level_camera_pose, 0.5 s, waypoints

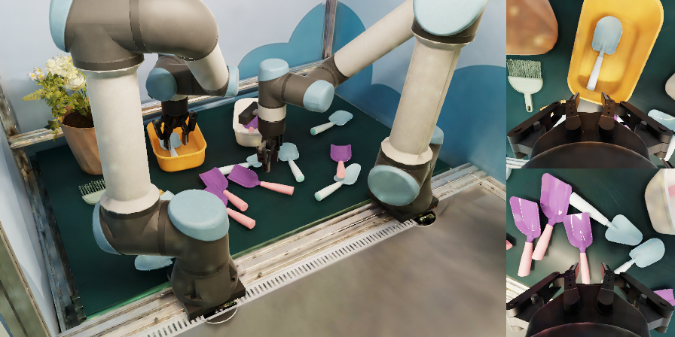R 51 748 1047, 0 100 1, 47 -1 88, 46. L -229 726 1117, -6 100 -1, 81 6 58, 46. Camera 830, 0 59 80, 100 0 0
R513687512500600501547499588046 L443681529494600499581506558046

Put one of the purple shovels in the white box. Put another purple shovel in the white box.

R514689506500600500537500593046 L460682485485597481513521597046
